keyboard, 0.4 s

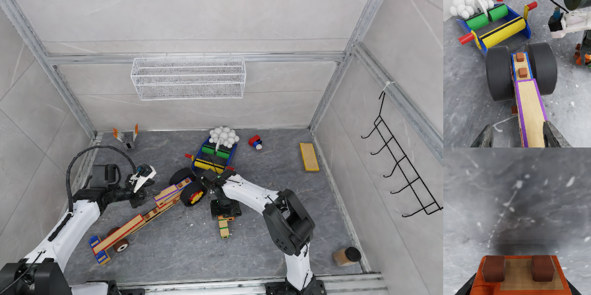R 35 875 330, 5 99 -10, 99 -3 16, 63. L -229 746 387, 68 59 45, 56 -1 -83, 45. Camera 912, 2 79 61, 100 -2 0

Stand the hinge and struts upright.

R> a13 r37 w21 i9 q3 j3 x41
